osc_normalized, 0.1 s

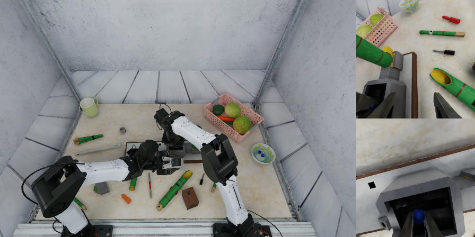R 378 -48 87, 20 -4 -98, -22 -98 -1, 15. L 268 -59 109, 29 -80 -53, -89 -2 -45, 53. Camera -127 -64 881, 65 0 -76, -1 -100 0

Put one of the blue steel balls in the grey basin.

[0.001, 0.002, 0.001, 0.000, 0.000, 0.000, 1.00, 0.000, 0.000, 0.000, 0.000, 0.000, 0.000, -0.13]
